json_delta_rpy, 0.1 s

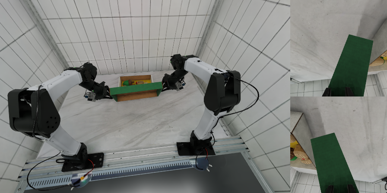R 340 -168 158, 10 53 -85, -99 -1 -12, 16. L 319 160 150, 12 -54 -83, 99 5 11, 15. Camera -164 -1 675, 66 -7 -75, -11 -99 0

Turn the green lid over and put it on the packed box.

{"right": {"position": {"x": 11.3, "y": 0.3, "z": -0.8}, "rotation": {"roll": 0.0, "pitch": -2.9, "yaw": -0.1}, "grip": 0.17}, "left": {"position": {"x": 11.8, "y": 0.3, "z": -2.5}, "rotation": {"roll": -0.2, "pitch": -2.9, "yaw": 0.0}, "grip": 0.16}}
